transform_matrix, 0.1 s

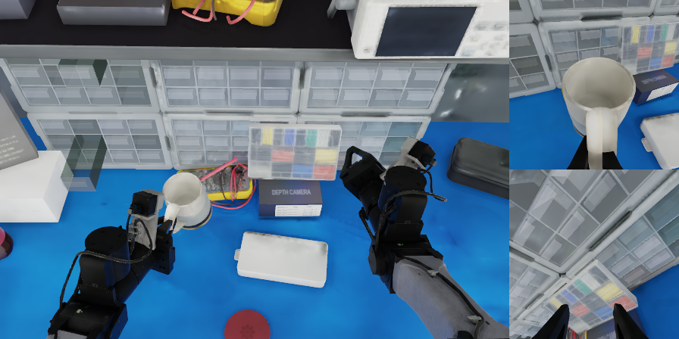R 379 -203 210, 98 10 -19, -8 -68 -73, 44. L 274 152 148, 89 -34 -31, -34 -94 3, 10. Camera -141 -2 820, 63 0 -78, 1 -100 1
right matrix: 0.203 -0.078 0.976 0.379 -0.727 -0.680 0.097 -0.203 0.656 -0.729 -0.195 0.210; gripper: 0.044
left matrix: 0.307 -0.343 0.888 0.274 -0.077 -0.939 -0.336 0.152 0.949 0.034 -0.314 0.148; gripper: 0.010

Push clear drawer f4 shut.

right matrix: 0.225 -0.039 0.974 0.369 -0.706 -0.695 0.135 -0.197 0.671 -0.718 -0.184 0.209; gripper: 0.045
left matrix: 0.367 -0.349 0.862 0.270 -0.095 -0.936 -0.339 0.148 0.925 0.043 -0.376 0.119; gripper: 0.000
